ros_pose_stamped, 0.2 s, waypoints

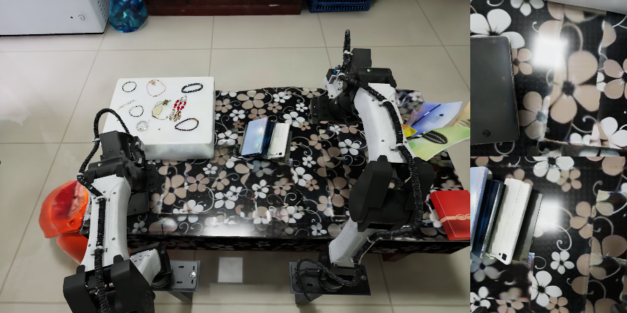R 389 -224 210, 37 16 -92, 9 -99 -14, 76. L 225 274 131, 41 -2 -91, 16 -98 9, 15. Camera -146 3 852, 54 3 -84, 2 -100 -2
right_pose: {position: {x: 0.3887, y: -0.2238, z: 0.2101}, orientation: {x: -0.978, y: -0.029, z: -0.189, w: 0.078}}
right_gripper: {position: 0.0764}
left_pose: {position: {x: 0.2251, y: 0.2737, z: 0.1311}, orientation: {x: 0.974, y: 0.089, z: 0.206, w: 0.029}}
left_gripper: {position: 0.0149}

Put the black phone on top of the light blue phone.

right_pose: {position: {x: 0.3890, y: -0.2238, z: 0.2103}, orientation: {x: -0.979, y: -0.029, z: -0.189, w: 0.078}}
right_gripper: {position: 0.0774}
left_pose: {position: {x: 0.2191, y: 0.2868, z: 0.1153}, orientation: {x: 0.979, y: 0.089, z: 0.183, w: 0.016}}
left_gripper: {position: 0.0573}
